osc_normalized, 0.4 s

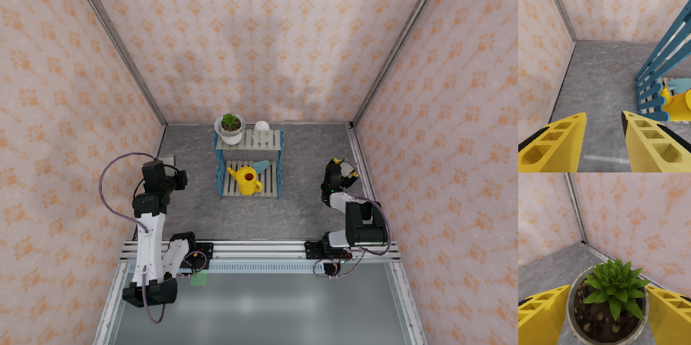R 350 -409 130, 70 -66 -28, -69 -72 -5, 86. L 248 330 256, 76 7 -65, 10 -100 0, 44. Camera -160 -4 985, 50 0 -87, 0 -100 -1

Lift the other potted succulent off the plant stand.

[-0.061, -0.041, -0.064, -0.014, -0.006, -0.073, -0.61, 0.000, 0.000, 0.000, 0.000, 0.000, 0.000, 0.06]
